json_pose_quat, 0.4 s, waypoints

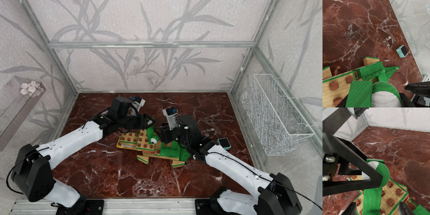R 287 -48 238, 60 69 -40, 61 -72 -32, 49. L 326 0 224, 37 -73 -57, -40 -68 61, 52. Camera -130 -57 876, 64 0 -77, 0 -100 -1
{"right": {"position": [0.287, -0.048, 0.238], "rotation": [0.313, -0.811, -0.205, -0.449], "gripper": 0.049}, "left": {"position": [0.326, 0.000, 0.224], "rotation": [0.384, 0.878, -0.115, 0.262], "gripper": 0.052}}

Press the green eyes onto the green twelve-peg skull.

{"right": {"gripper": 0.048}, "left": {"position": [0.339, -0.001, 0.251], "rotation": [0.397, 0.857, -0.116, 0.308], "gripper": 0.010}}
